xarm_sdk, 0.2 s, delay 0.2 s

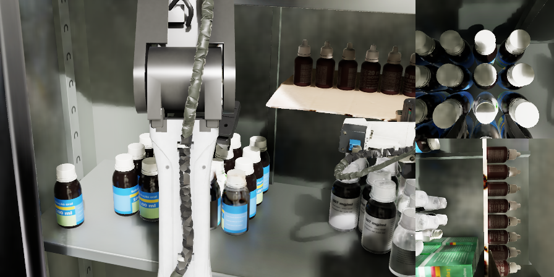R 386 -51 247, 92 40 -1, 1 -1 100, 1. L 475 241 134, 60 -1 -80, -2 -100 0, 40. Camera -403 -21 526, 88 28 -39, 30 -95 0
right.set_servo_cartesian([386.4, -51.5, 246.6, 90.3, -0.9, 113.5])
right.set_gripper_position(10)
left.set_servo_cartesian([475.0, 241.4, 134.1, -179.8, -36.8, -1.0])
left.set_gripper_position(367)

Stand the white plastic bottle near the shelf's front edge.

right.set_gripper_position(0)
left.set_servo_cartesian([474.5, 241.7, 129.5, -179.9, -35.8, -0.7])
left.set_gripper_position(368)
